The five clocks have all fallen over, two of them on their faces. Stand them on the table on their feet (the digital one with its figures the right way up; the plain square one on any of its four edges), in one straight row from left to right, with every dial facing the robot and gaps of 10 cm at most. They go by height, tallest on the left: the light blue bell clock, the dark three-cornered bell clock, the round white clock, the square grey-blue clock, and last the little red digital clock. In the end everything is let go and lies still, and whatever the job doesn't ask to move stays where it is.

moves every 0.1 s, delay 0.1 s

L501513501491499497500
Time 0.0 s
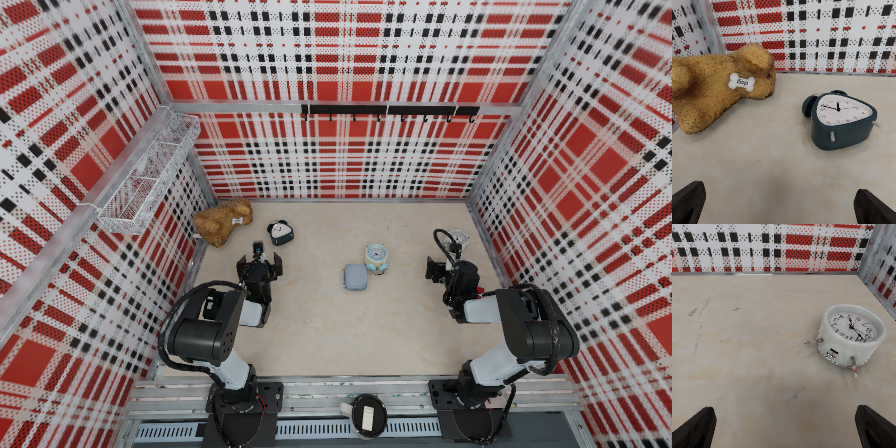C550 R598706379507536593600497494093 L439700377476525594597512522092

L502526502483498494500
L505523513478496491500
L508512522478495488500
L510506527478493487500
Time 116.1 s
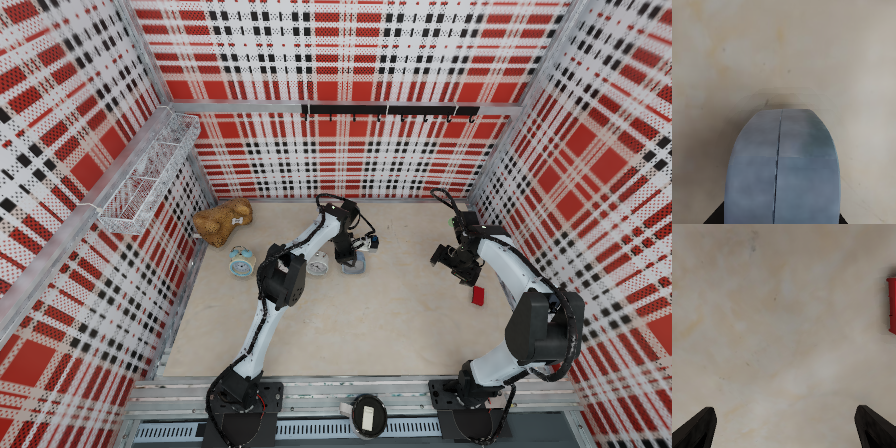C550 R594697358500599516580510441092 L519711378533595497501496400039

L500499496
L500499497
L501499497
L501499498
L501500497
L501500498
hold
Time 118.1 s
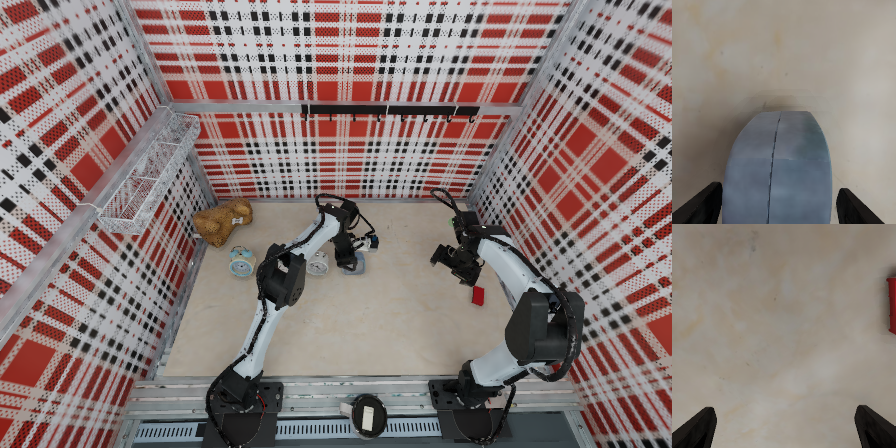C550 R594697358500599516580510441092 L519712377534594495501494400071

L499501499
hold
L497492497499500501500
L494489492497501503500
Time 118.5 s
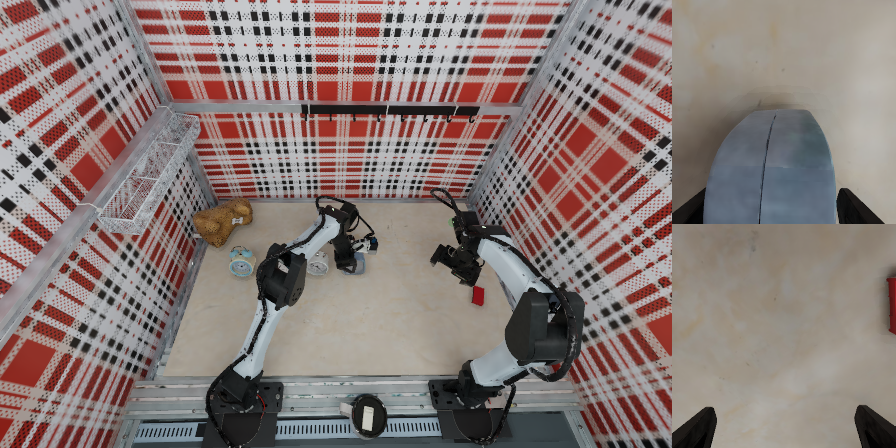C550 R594697358500599516580510441092 L519714377533594494501494400071

L492475493497501502500
L490462495
L488455501501500500500
L485456504501500500500
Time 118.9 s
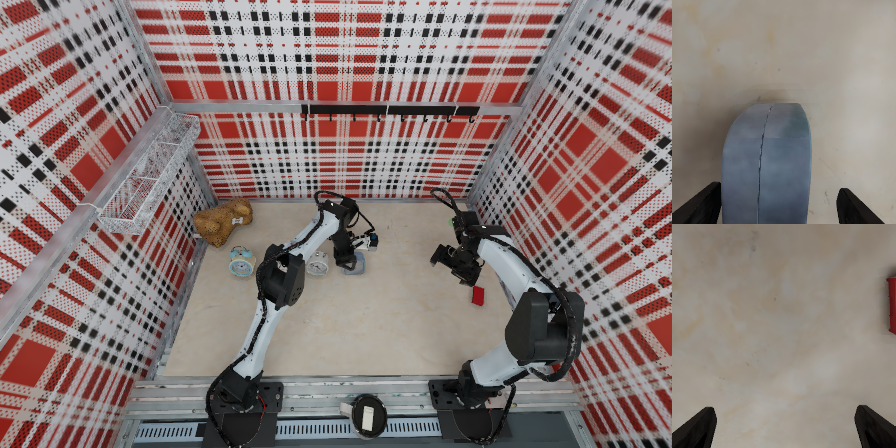C550 R594697358500599516580510441092 L517705377534594495501494400071

L485467502
L488478500499500501500
L491498494496501502500
L494509491494501503500
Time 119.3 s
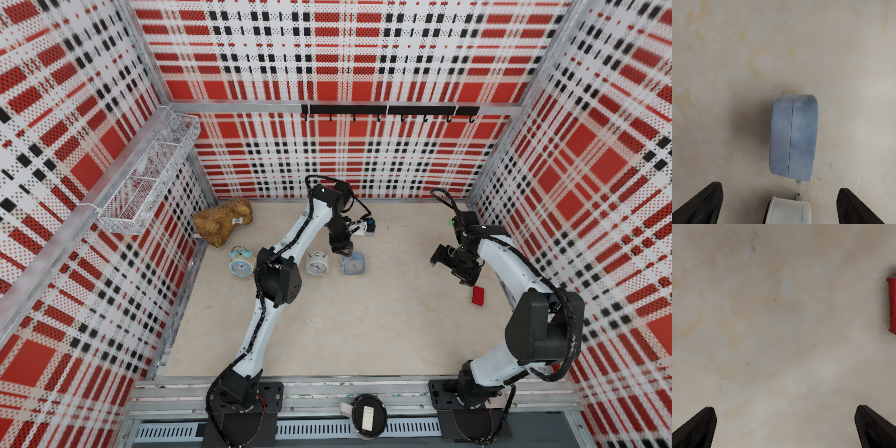C550 R594697358500599516580510441092 L514693380536593500502499400071

L497509493496501503500
L497509495496501502500
L498509496496500502500
L498508496497500502500
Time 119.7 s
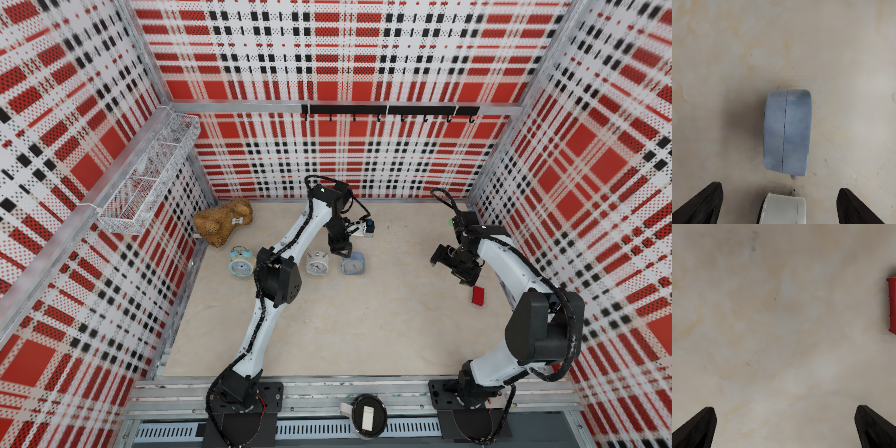C550 R594697358500599516580510441092 L514693379535594498501498400071

L499507497497500502500
L499504498
L500502499
hold
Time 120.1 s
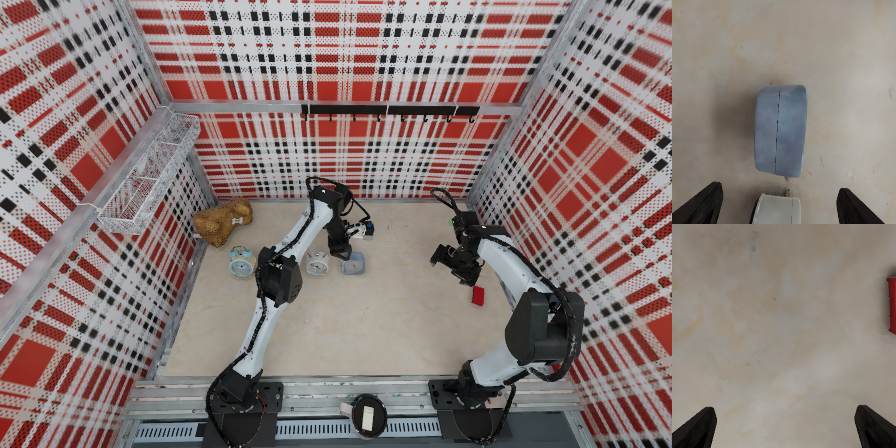C550 R594697358500599516580510441092 L513696378533594494501493400071

L501495502
L501495502
L501497501
hold
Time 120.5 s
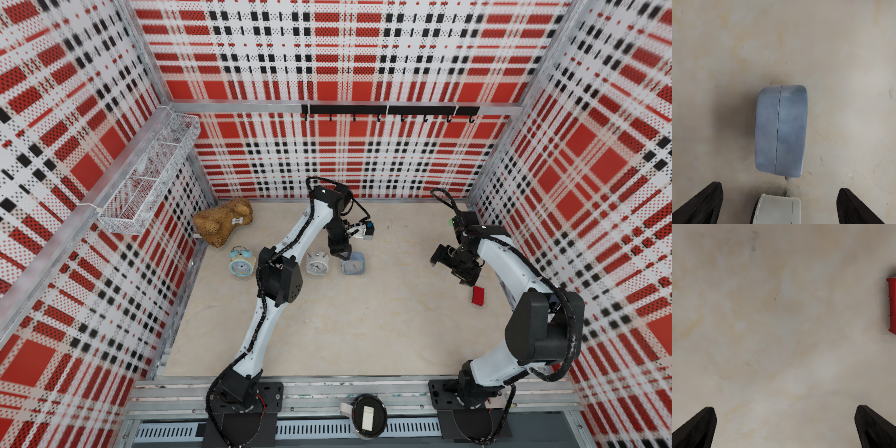C550 R594697358500599516580510441092 L513696378533594495501494400071

hold
R510503497498493499488
R520507494497487497488
R539513489494483497480
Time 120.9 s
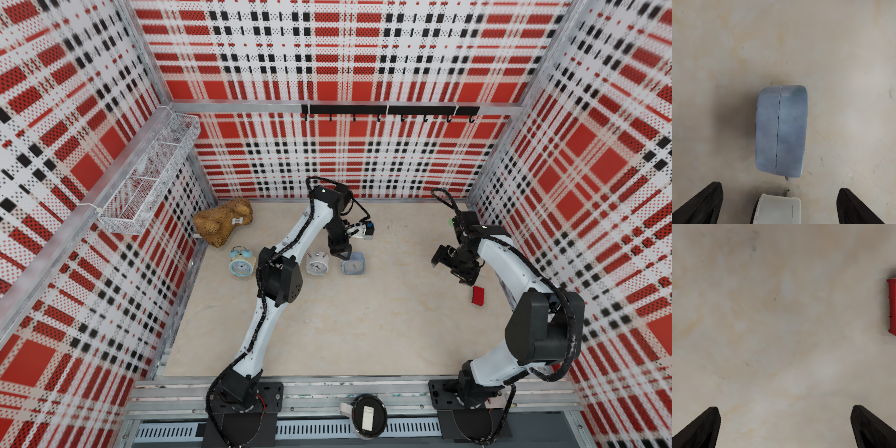C550 R596698358500599516582509444081 L513696378533594495501494400071

R552519484490482496486
R558525480488482498481
R558527478487482499487
R548522481489484501493
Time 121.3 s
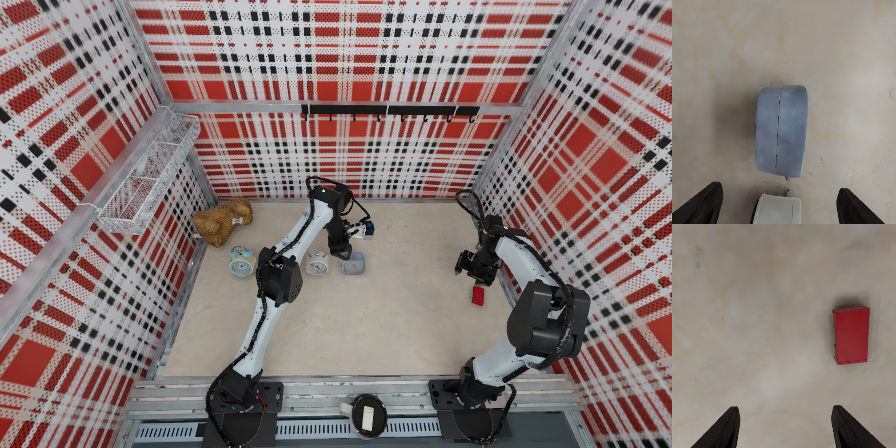C550 R615703354501600507587502451055 L513696378533594495501494400071

R539517486492486501500
R525509492495489501500
R516504496497491501500
R507502497498494500500
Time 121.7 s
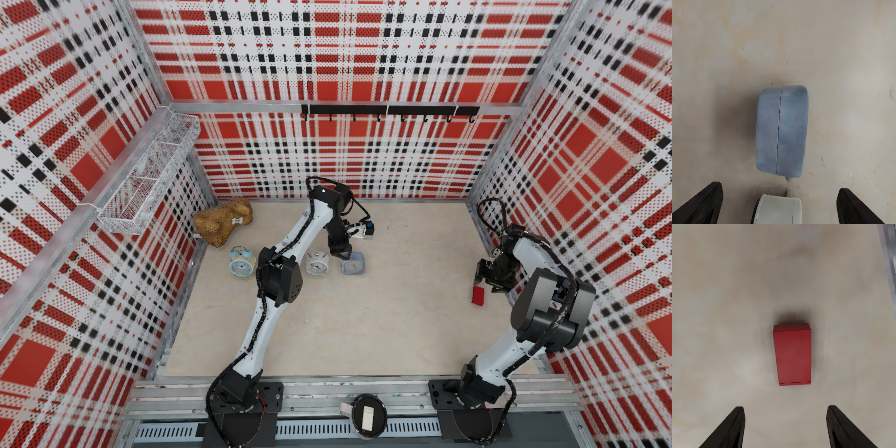C550 R626708351500600501590501457054 L513696378534594495501495400071

R502501497498495500500
R501501496498497500500
R501501496498497500500
R501501496
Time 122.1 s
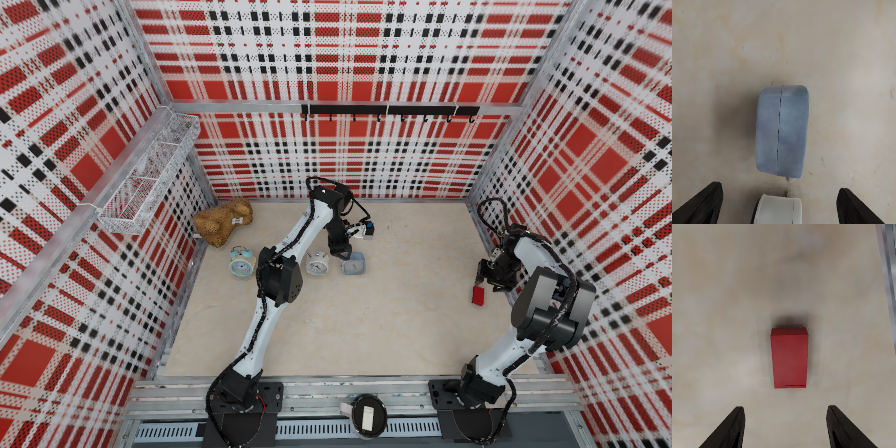C550 R627708351500600501592501460054 L513696378533594495501495400071

R501501496
R501501497
R501501497
hold
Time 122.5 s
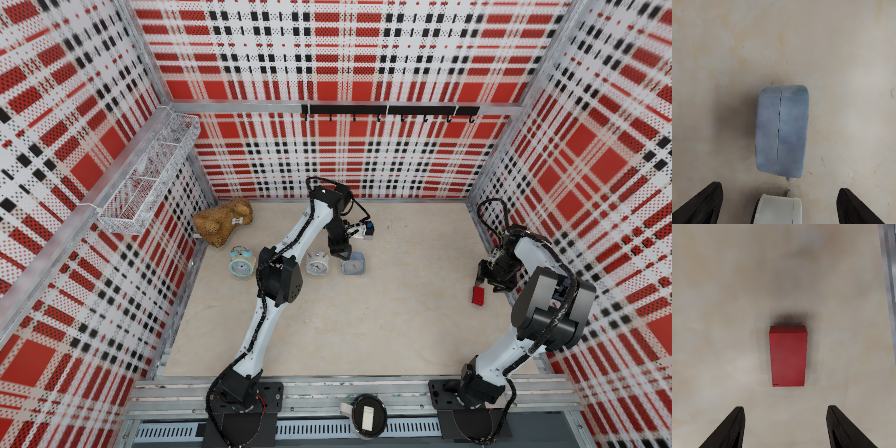C550 R627708351500600500592500462054 L513696378533594495501495400071

hold
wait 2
R502505504502500500500
R504509507504500499500
R504519506503500499500
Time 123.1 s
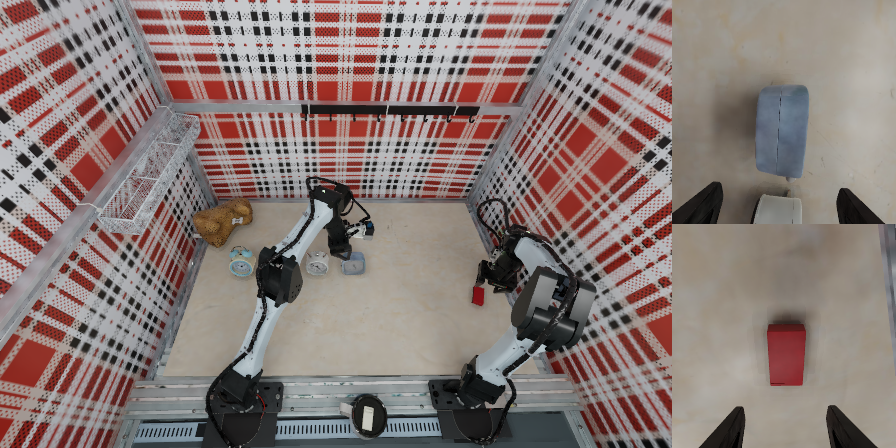C550 R628709351500600500592500462054 L513696378533594495501495400071

R502528504
R500535500
R499535498500500501500
R500529499
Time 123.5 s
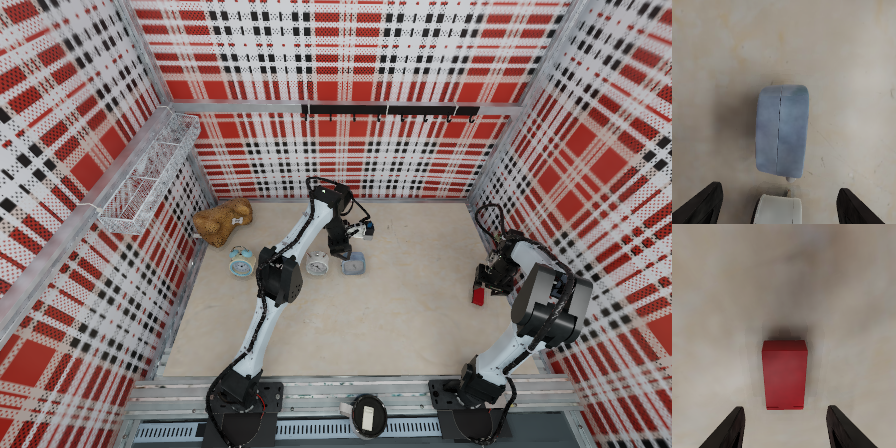C550 R628717350500600499593500462054 L513696378533594495501495400071

R500523500501500500500
R499516501
R499512501
R498509500
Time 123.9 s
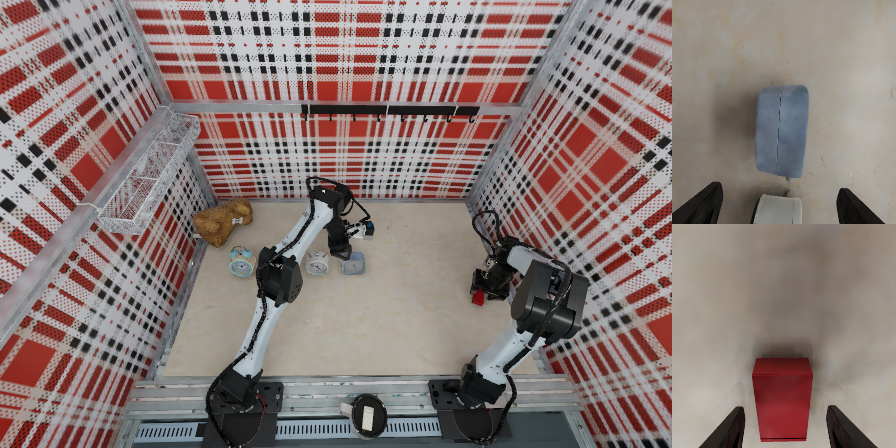C550 R628722350500600500592500462054 L513696378533594495501495400071

R498507499
R497506498
R497506497
R497506497
R497506497
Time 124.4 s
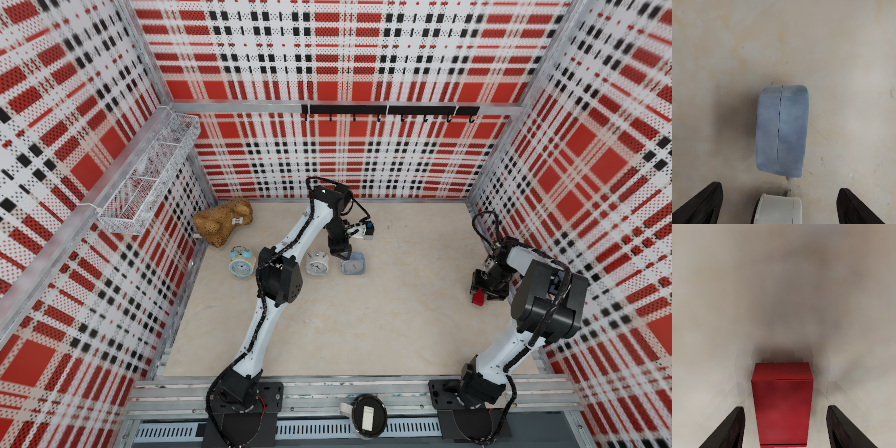C550 R628723350500600500592500462054 L513696378533594495501495400071

R498504498499500501460
R498503500500500501460
R499501500500500501466
R499501500500500500468
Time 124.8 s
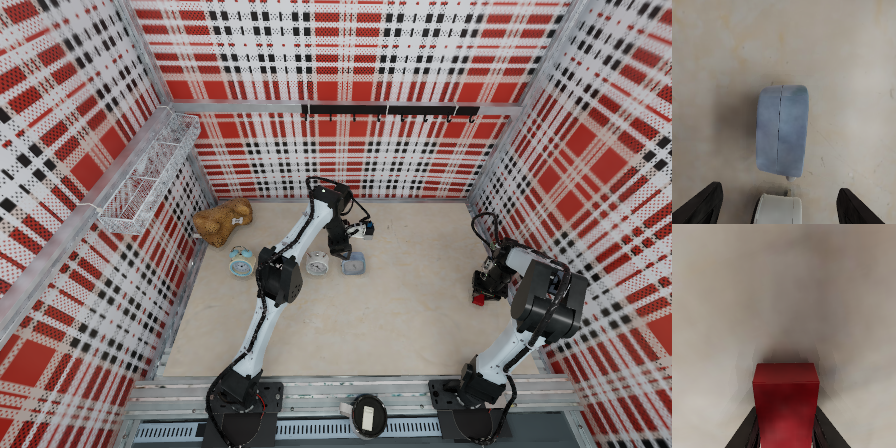C550 R628723350500600500592500462033 L513695378533594495501495400071

R499501499499500500468
R499501499499500500468
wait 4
R496493502502502503490 L504497504503500495500
R492485504504503505490 L509495509506500491500
R483464510516505507490 L510491505508499485508
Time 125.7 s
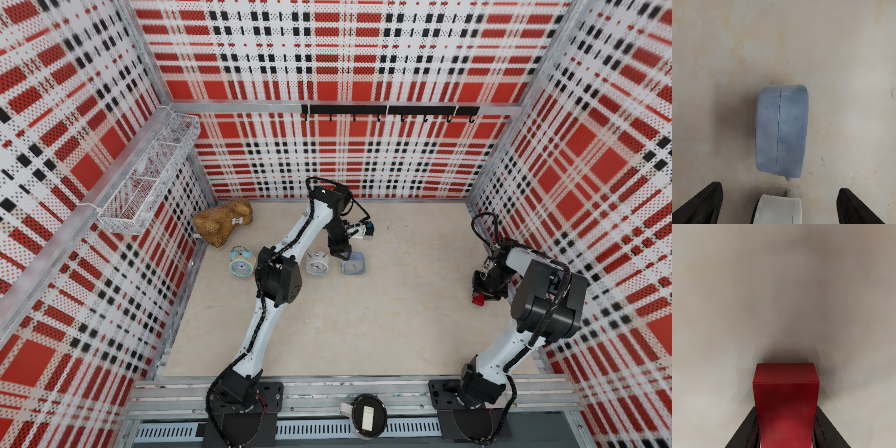C550 R628723350500600500592500462033 L513696378534594495501495400071

R473443517527507510490 L510485503509499480508
R454435517536507514490 L506482498510499476508
R440438518540505517490 L507477499511498472500
R426455514538501522490 L506476496513499468506
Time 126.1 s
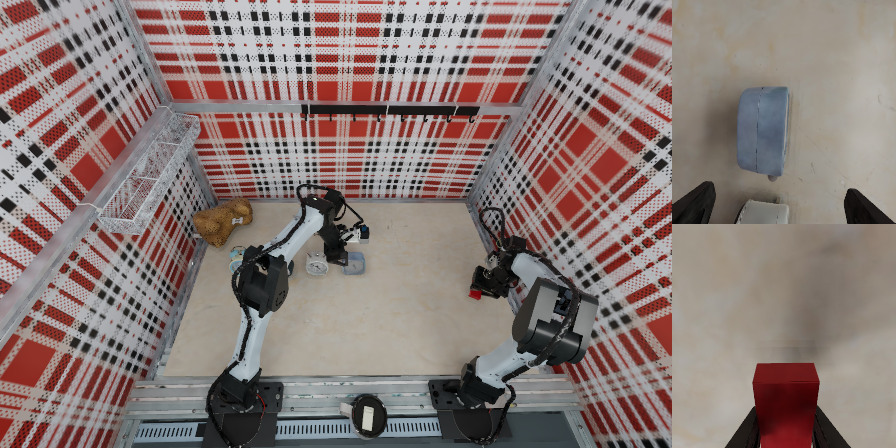C550 R614709351488595530589524460033 L511694372551586502503501400083

R420464514536498526490 L507475494514501464500
R420464517536496529490 L505473489516503461506
R422459520536494531490 L503469487518505459505
R423455521535490532490 L500468482520508459500
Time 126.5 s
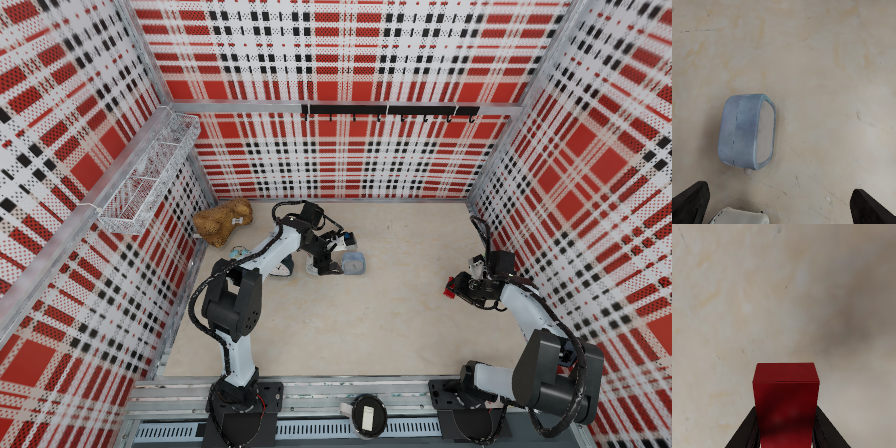C550 R592706349466580549581551472033 L508692364572569509505508400090

R423453519533486533490 L498466478521510460500
R425453515530483532490 L496471476521511463500
R428452512527481531490 L493475474520512467500
R434451510525480529490 L494479479517512473500
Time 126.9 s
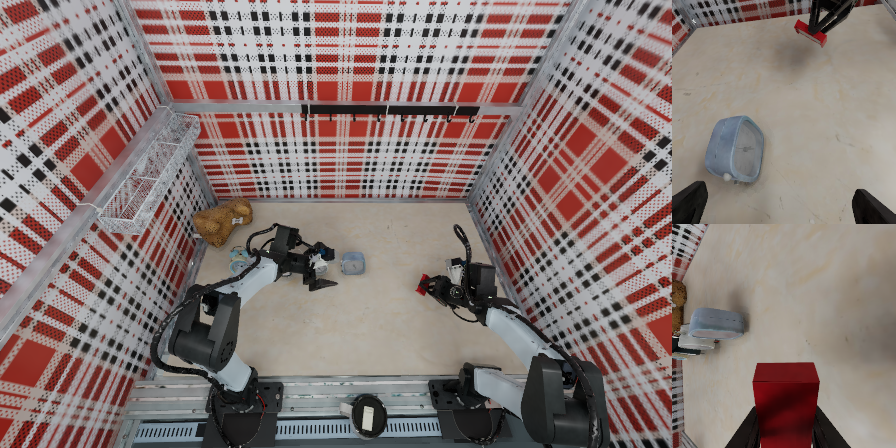C550 R568702350438555555564577494033 L503688353591540513505522402090

R438452509523480528490 L495481483515511479500
R441455506520479526490 L498483489512509485500
R443455503519478525490 L499487491508507489500
R443454501518475525490 L500490495505505492500
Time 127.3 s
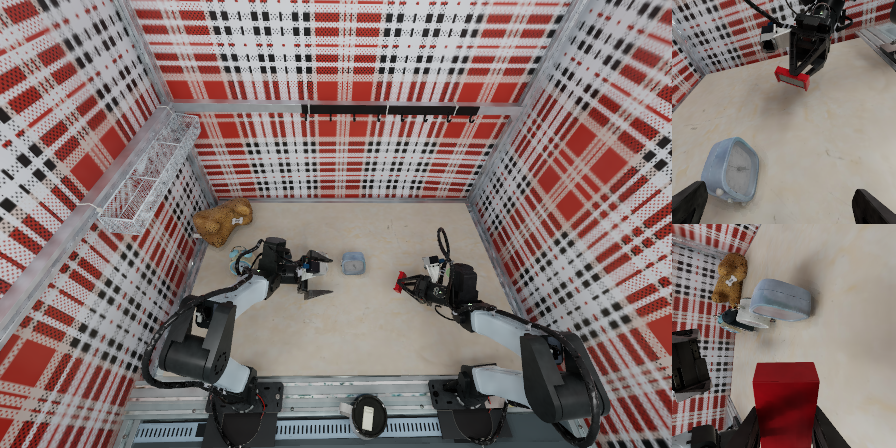C550 R548698350415531542540591513033 L501686348597524510502532405090

R443454497517473525490 L500493498503503494500
R439458497514471523490 L500495500502502496500
R435458500514469522490 L500496501501502497500
R442457503515473519490 L500496501
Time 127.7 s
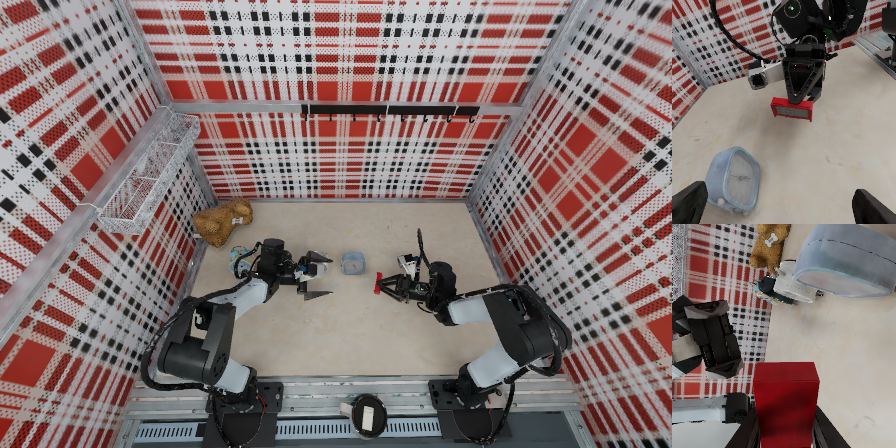C550 R531697349403516520520596518033 L501685348597522510502534406090

R451462502514477515490 L500497501
R468465499513484512490 L500498501
R478469499512489509490
R488475498510494507490
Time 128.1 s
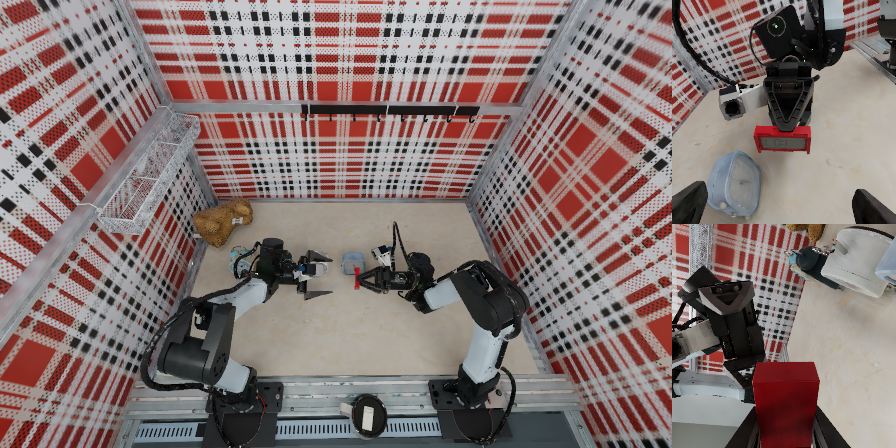C550 R518693350400505503506597525033 L501684348598520508501535406090

R493478499508496505490 L501501502
R496480500508497504490 L500502502
R496481501508498504490 L500502502
R496482501508498504490
